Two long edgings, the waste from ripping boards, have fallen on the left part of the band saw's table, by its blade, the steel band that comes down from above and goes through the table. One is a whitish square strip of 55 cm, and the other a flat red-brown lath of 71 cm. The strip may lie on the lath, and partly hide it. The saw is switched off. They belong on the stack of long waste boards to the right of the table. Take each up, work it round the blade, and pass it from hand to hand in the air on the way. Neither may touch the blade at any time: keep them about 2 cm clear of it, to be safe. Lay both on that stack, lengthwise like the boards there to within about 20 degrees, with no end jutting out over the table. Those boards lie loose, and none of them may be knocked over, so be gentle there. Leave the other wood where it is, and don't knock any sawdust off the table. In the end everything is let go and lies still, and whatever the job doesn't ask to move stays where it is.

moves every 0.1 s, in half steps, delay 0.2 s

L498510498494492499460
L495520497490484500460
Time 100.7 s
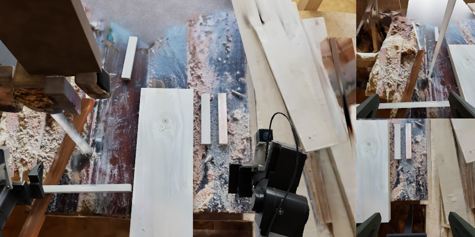C567 R546696296502589546600499497092 L407691300501553585600500499092

L489532492482470499474
L480542489477460498492
L469546487475452494500
L463546486477448494500
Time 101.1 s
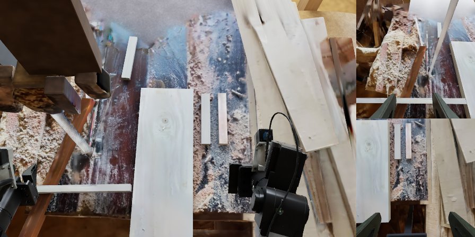C567 R546696296502589546600499497092 L407695299496558581600500505047

L461544484479448493500
L461540482478448491500
L462542480478448489500
L465538483482448489500
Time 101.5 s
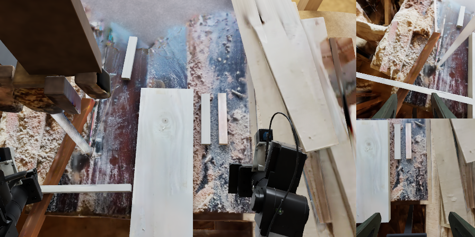C567 R546696296502589546600499497092 L403704297482572567597500526045

L469532487486450488500
L471530486486450488500
L476530488486450486500
L476528492488450486500
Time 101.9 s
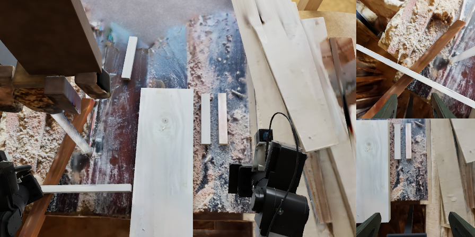C567 R546696296502589546600499497092 L399714293473582550588500548045

L481524497491450485500
L484522499493448485500
L488520504493448483500
L491520508493446483500
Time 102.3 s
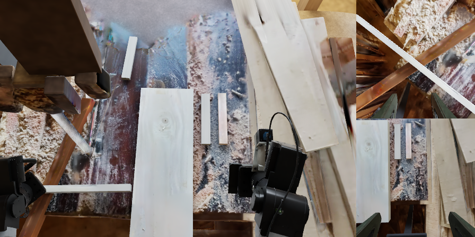C567 R546696296502589546600499497092 L397723291471590532576501565045

L498518514497446482500
L505520517497446482500
L513522520499446480500
L520524523500448478500
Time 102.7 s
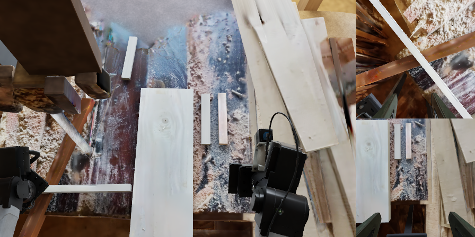C567 R546696296502589546600499497092 L397730290473595515558503581045

L527528526500448476500
L531528527500448476500
L535532531500448474500
L538534532502448475500
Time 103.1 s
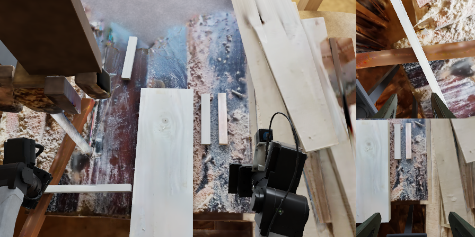C567 R546696296502589546600499497092 L399737291481598504537503593045

L529520530505462481500
L527518530506468485500
L527520526506472487500
L526526524504474487500
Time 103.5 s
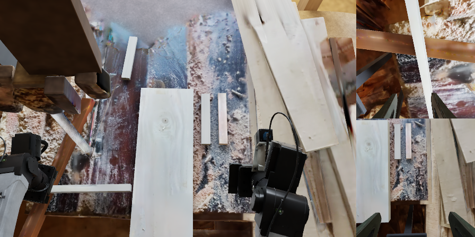C567 R546696296502589546600499497092 L403744293491600498516503599045

L525526516500478488500
L519522507498484490500
L517522505499488492500
L513520506499490494500
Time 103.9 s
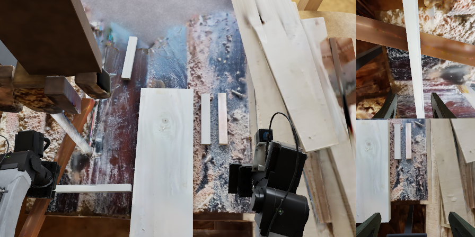C567 R546696296502589546600499497092 L406747297496600500505500600045

L513522504497492494500
L512522502497494496500
L512522502497494496500
L511518502499494496500
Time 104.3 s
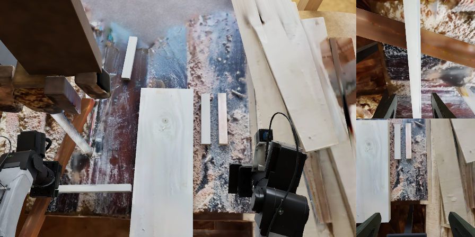C567 R546696296502589546600499497092 L407749297499600500501500600045

L509514503
L508508501
L506506501
L506506501
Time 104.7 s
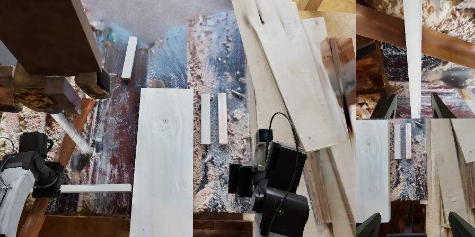C567 R546696296502589546600499497092 L408751297500600500499500600045

L506506501
L506504501
L504502501
hold
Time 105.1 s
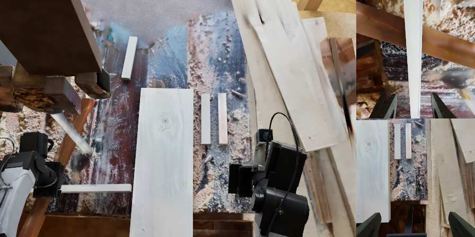C567 R546696296502589546600499497092 L408752297500600499498501600045

hold
hold
hold
L498516502
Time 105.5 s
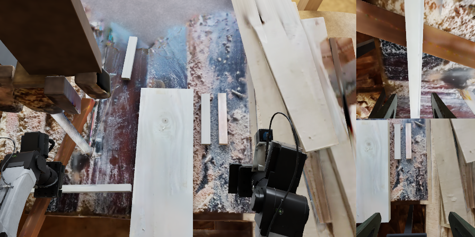C567 R546696296502589546600499497092 L409752297501600499498501600045

L499534504
L500546498496502501500
L501546494
L501536494
L499528496
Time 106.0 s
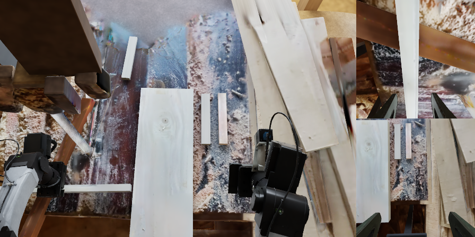C567 R546696296502589546600499497092 L409757299501600500498500600045

L499518494
L499516496
L497516496
L497520496
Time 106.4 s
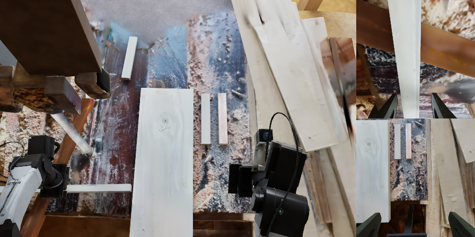C567 R546696296502589546600499497092 L409762298501600499498501600045

L499520494
L499520494
L497512494
L497508494
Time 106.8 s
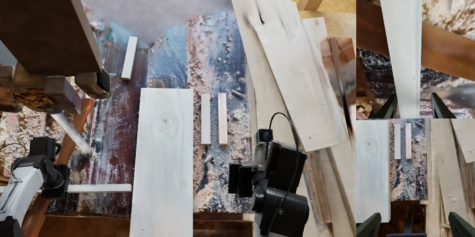C567 R546696296502589546600499497092 L409765298501600499498501600045

L497502496
L497502496
L497502496
L497502496
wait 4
L498500500500500502460
L498500500500500502460
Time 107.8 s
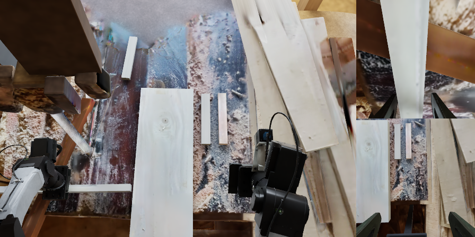C567 R546696296502589546600499497092 L409766298501600499498501600045

L498500500500500502478
L498500500500500502481
L498500500500500502481
L498500500500500502480
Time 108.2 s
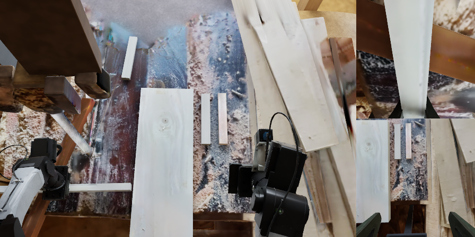C567 R546696296502589546600499497092 L409766298501600499498501600021

R489504498502492500466 L498484500
R479510495502484500466 L498470500
R462516490504472501483 L499448504
R447512484508460501500 L498424512506500501490
R436510482512454502500 L499404529514500502490
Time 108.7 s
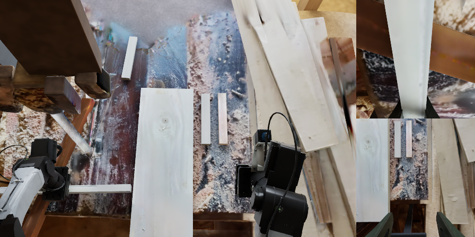C567 R546698296501590544600499499059 L409766296501600495498505600021

R432512483512450502500 L497394531519502503490
R430516483511448502500 L501394520518502501490
R430516483511448502500 L504398512516504499490
R430516483511448504500 L511412494518508499490
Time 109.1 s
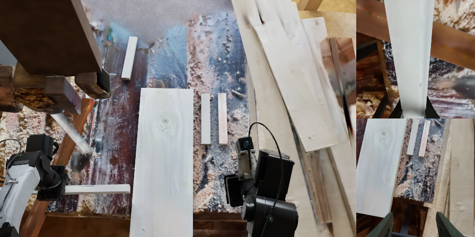C567 R538702293491588546598499519059 L409756295501600492498508600021

R430516483511448504500 L519424483520510497490
R430514483511448506500 L538438473517512495490
R430516481511448506500 L553456467511512494490
R430514481511448506500 L566470471505512495490
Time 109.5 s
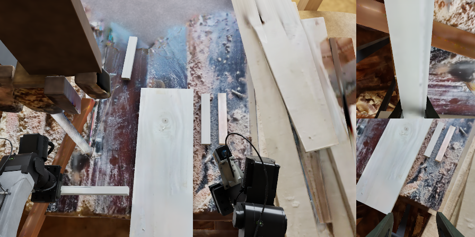C567 R528706291479587545590500543059 L410746292500600497502503600021

R432514479511448508500 L571476478503508495490
R432512481511448508500 L573474490506502497490
R434512478510448509500 L574474494504498497490
R432510479510448509500 L573470498504496497490
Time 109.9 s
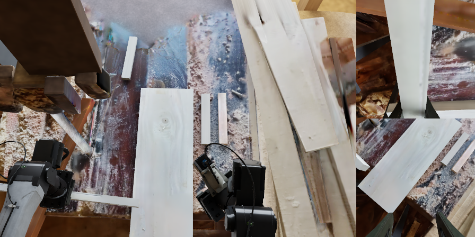C567 R519710289466585540577501563059 L421743289500600498513502599021

R434512478510450511500 L572466506506496499490
R432514479510450511500 L571466515508496499490
R434516478508450511500 L571470515506494499490
R432518479506448511500 L571470511504494499490
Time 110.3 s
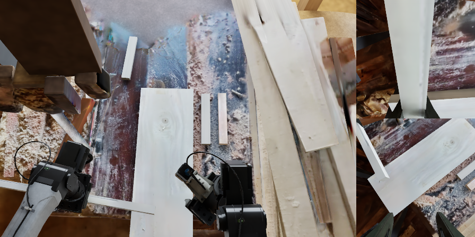C567 R510714287455583533560501580059 L433741287500600497518503598021

R430524479504448512500 L571470511506496499490
R426532482504452512500 L571470511506496501490
R426534482504456512500 L570470509506496501490
R435536484502466510500 L560472510506496499490
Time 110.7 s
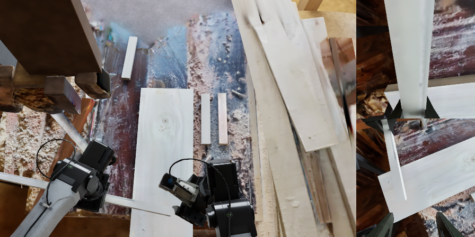C567 R500718284445580523538500592059 L444740287499600497521503598021

R443538487499474508500 L550474510506494499490
R450542492497484507500 L530476509504494499490
R454542493497492505500 L518478509504494497490
R466532493494496503500 L508478509506494497490
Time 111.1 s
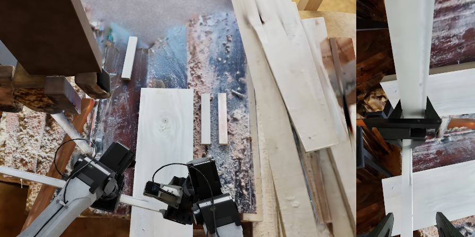C567 R490724284440578515522498597059 L454739287497600498523503597021

R475530494492500501500 L506478509506494497490
R477528498494502501500 L506478509506496497490
R479530497494502501500 L508478509506496497490
R483526497494504499500 L505482507
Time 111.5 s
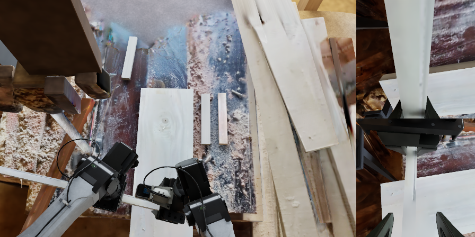C567 R484729284438577513518498598059 L454739287497600498522503598021

R487520496494504499500 L503488504
R487518496494502499500 L502494500
R488518498 L502494500
R488520498 L502496500
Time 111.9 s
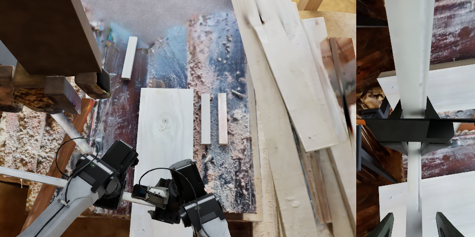C567 R482732284438577513519498598059 L455737288498600499520501598021

R487520496
R489516496
R493512495
R495508497
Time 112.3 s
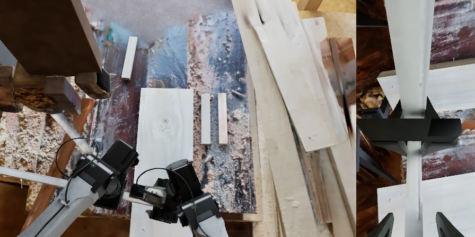C567 R480734285438577513519499598059 L455737288498600500520501598021

R497506496
R497506496
R495506497
R495504497
R497504496
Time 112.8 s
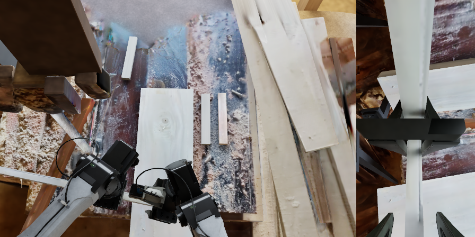C567 R480735285438578512519500598059 L455737288498600500520501598021

hold
hold
hold
hold
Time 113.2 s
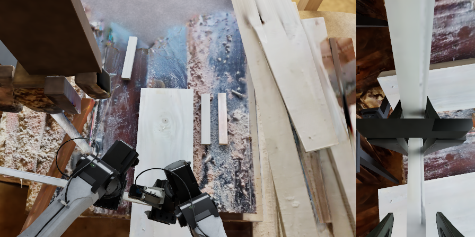C567 R480735284438578511519501598059 L455737288498600500520501598021

R500498500502500502460
R500498500500500502460
R502498500500500500463
R500496500500500500479
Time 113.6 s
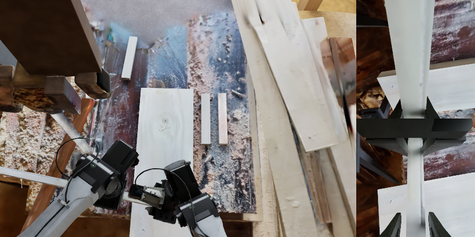C567 R480736284438578512519501598030 L455736288498600500520501598021

R500496500500500500480
R500496500500500500480
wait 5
R500496502
R500496502
R500496502
R498496502
R498496502
hold
hold
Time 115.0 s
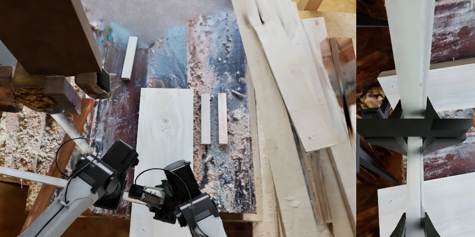C567 R480736284438578512519501598021 L455736288498600500520501598021

hold
L500500500498500500529
L498500500498500500529
L498502500500500500522
R494494503 L498506498
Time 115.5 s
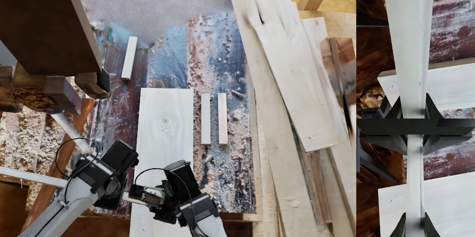C567 R480736284439578511520501598021 L455736289498600500520500598037

R494494503503498506490 L498506498
R494494501 L498508498
R496494501 L498494498
R497496496 L499480496
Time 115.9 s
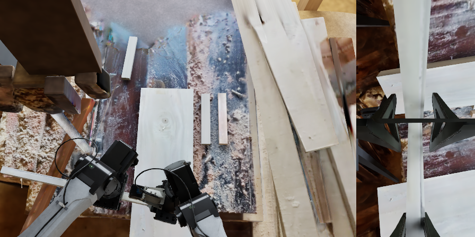C567 R480736284440579512520501598021 L455735289499600501520499598048

R517496493 L500454500
R539498490 L505436505
R564498481500498500490 L497442507502506498512
R577498473 L489460506502512498512
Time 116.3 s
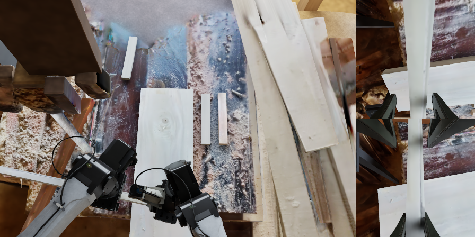C567 R481735284438578512520501598021 L455730288498600500520501598048

R580500469501492496490 L476484504500522498506
R580500469503490495490 L466494504500528498500
R578498471505488495490 L462500500500532498500
R577494473508488497490 L459508495498534498500
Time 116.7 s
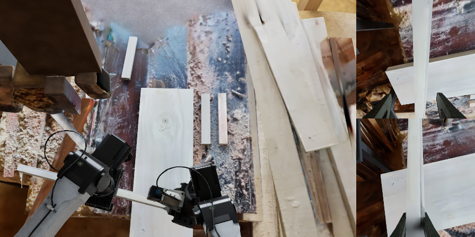C567 R494734281440579511524504597021 L453724289499600501526499597060

R575488477510488496490 L458520491496536501500
R576484481512488496490 L458526491494536501500
R577478487513488496490 L460526492496538501500
R578478491513488496490 L461526494496538501500
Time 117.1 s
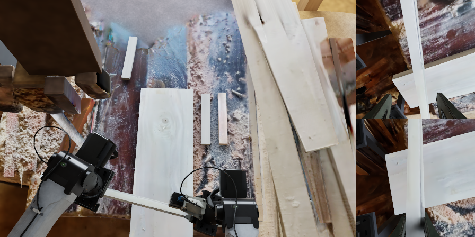C567 R508735276443582508525507597021 L446723289499600502540498592060

R580484493511488494490 L463526494496538501500
R584490492509488492490 L461528494496538501500
R586492494507492491490 L461528494496538501500
R586492496504494489490 L461528494496538501500
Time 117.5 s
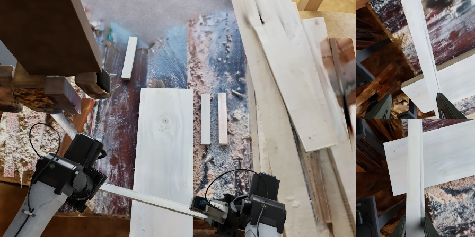C567 R522731274444582512527504596021 L439726289499600502554499584060

R587492498501496492490 L461528494496538501500
R587494500499500492490 L461528494496538501500
R586496506499504494490 L461528494496538499500
R583494509497506494490 L463526496496538499500
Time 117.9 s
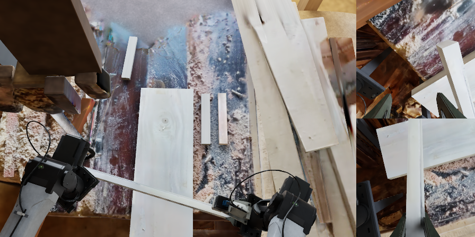C567 R536729275448584516530500595021 L433729289499600502567499574060

R580494515498512498490 L463526496498538498500
R576494520496516499490 L465526496498538498500
R573494526496520503490 L465526496496538499500
R572494533496524503490 L465526498496538499500
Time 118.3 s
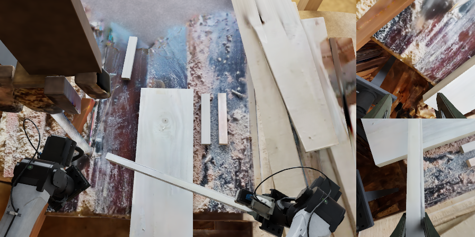C567 R551728279452585522537497593021 L426732290499600502578499562060

R571496539499528504490 L465528500495538497500
R568496546499534506490 L465530500495538497500
R565494548499536508490 L467530499495540497500
R561494553500538510490 L469532499493540497500
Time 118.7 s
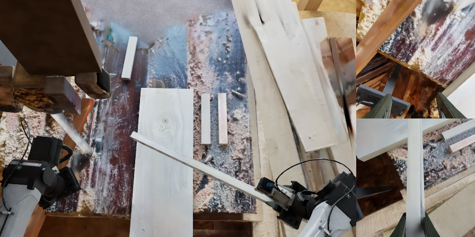C567 R564726285457586528547495588021 L419734291499600503587499549060

R562494555502540512490 L472532501493540497500
R562496555502542514490 L470534503491538495500
R561498553500542514490 L470538503489538496500
R561498553500542514490 L470540505489538496500
